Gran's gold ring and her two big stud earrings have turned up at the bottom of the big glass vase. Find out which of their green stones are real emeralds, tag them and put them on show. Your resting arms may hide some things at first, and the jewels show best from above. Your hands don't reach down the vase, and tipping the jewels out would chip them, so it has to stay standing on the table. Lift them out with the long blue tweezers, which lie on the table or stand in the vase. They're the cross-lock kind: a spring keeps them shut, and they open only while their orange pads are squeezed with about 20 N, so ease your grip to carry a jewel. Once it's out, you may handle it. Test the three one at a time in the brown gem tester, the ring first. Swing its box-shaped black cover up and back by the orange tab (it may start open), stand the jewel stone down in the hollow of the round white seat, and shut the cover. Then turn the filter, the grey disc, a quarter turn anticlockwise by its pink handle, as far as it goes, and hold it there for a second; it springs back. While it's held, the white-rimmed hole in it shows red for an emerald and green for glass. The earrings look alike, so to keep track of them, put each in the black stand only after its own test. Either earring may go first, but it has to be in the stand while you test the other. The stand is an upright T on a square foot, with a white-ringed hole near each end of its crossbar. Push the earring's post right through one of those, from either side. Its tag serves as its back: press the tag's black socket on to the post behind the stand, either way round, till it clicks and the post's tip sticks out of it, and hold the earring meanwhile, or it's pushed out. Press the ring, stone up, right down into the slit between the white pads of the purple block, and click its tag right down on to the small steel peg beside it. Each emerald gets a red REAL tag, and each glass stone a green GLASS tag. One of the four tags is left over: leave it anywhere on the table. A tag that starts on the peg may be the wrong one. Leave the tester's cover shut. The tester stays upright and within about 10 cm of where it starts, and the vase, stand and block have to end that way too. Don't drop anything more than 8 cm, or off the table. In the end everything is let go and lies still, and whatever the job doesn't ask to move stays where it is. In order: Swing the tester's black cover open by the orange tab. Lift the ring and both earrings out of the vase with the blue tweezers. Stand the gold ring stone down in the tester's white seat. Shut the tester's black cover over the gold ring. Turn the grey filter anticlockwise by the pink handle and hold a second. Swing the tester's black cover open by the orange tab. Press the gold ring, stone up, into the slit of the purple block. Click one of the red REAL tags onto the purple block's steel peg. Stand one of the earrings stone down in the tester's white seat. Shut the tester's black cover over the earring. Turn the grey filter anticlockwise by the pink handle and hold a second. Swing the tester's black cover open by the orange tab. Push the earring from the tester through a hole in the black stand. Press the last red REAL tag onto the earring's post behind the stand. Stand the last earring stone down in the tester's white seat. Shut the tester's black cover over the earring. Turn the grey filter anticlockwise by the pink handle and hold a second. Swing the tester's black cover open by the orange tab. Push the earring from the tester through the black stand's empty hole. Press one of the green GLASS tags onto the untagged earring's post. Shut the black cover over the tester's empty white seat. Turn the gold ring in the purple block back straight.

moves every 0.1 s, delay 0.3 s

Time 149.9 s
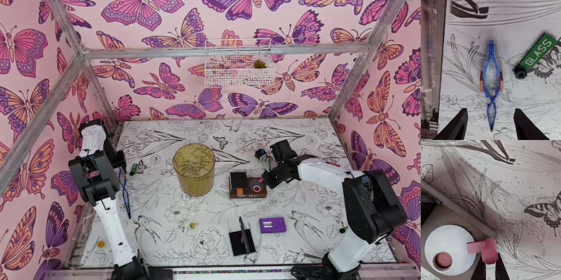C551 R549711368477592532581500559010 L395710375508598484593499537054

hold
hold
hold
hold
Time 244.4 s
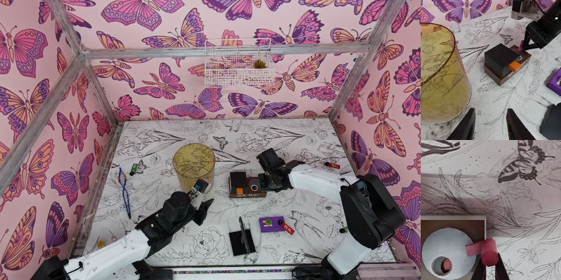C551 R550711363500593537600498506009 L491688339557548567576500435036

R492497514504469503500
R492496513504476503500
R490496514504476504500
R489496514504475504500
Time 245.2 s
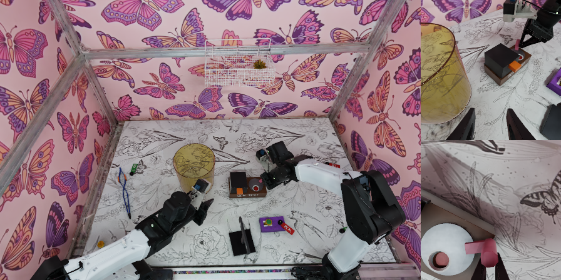C551 R549712368484593532586498551009 L491688339557548567576500435036

R492497506502491506500
R492497506502493505500
R493496505502495506500
R493497505502496506500
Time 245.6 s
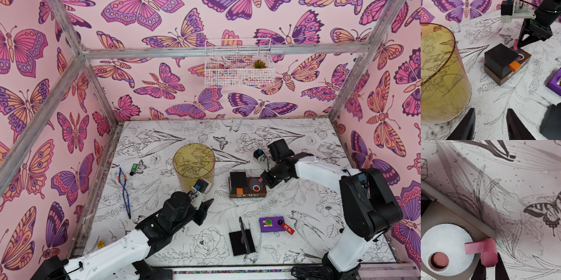C551 R549712369480593530579497561009 L491688339557548567576500435036

R493497505501496506500
R493497504502497505500
R493497504502498504500
R494497504502499503500
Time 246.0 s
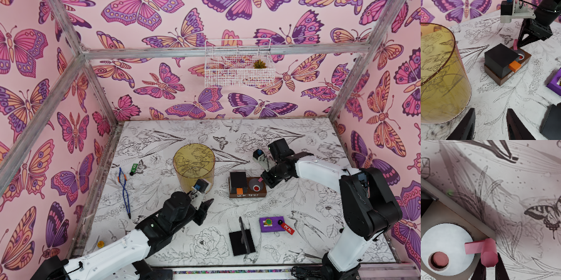C551 R549712369479593529578498563009 L491688339557548567576500435036

R494497504502499503500
R495497503
R496498502
R497498501
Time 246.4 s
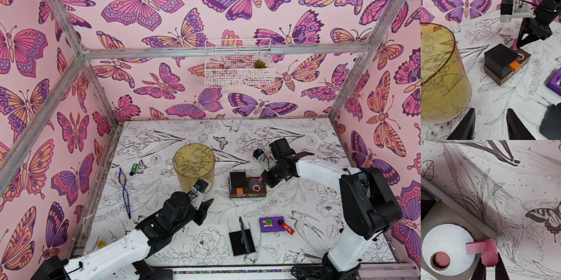C551 R548711370477593529577499564010 L491688339557548567576500435036

R498498500
hold
hold
hold
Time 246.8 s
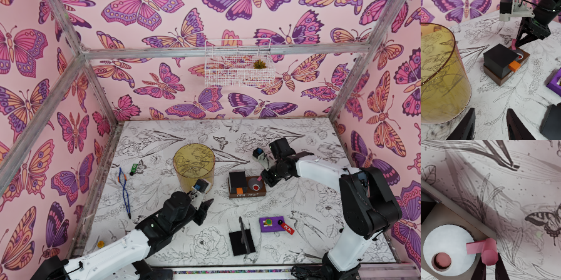C551 R547711370475592530577500564010 L491688339557548567576500435036

hold
hold
hold
hold
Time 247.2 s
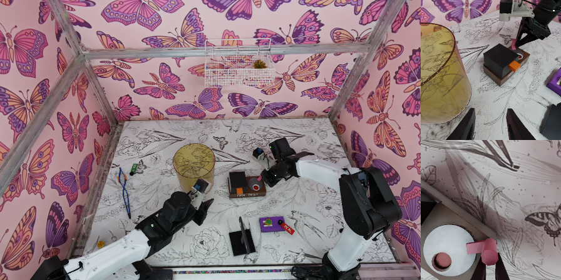C551 R547711370475592530577500564010 L491688339557548567576500435036

hold
hold
hold
hold
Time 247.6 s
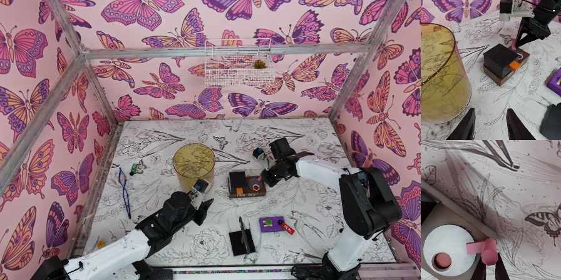C551 R547711370475592530577500564010 L491688339557548567576500435036

hold
R501499499500502500495
R502498498500504500495
R503498494500509500495
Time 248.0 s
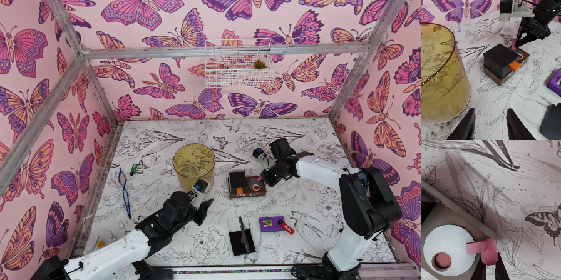C551 R547711370475592530577500564010 L491688339557548567576500435036

R506498491500513499500
R508498484500519499500
R511500480500523497500
R512503475500526496500
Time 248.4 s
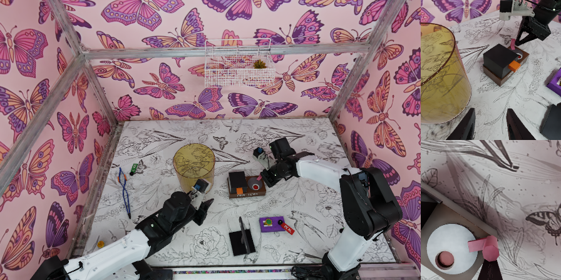C551 R547710370474592531579502561000 L491688339557548567576500435036

R513504473500527495500
R513503470499526494500
R513500471499524493500
R515491470499520492500
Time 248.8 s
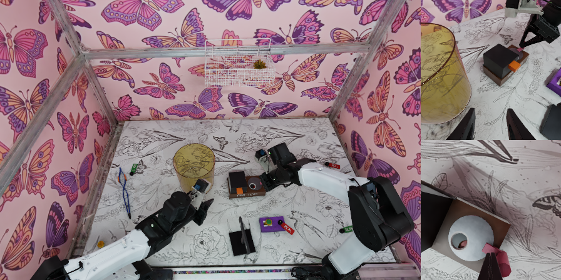C551 R545708364475591534587506548000 L491688339557548567576500435036

R518486467498516491500
R522478462498512491500
R526472459498508490500
R529466454498505489500
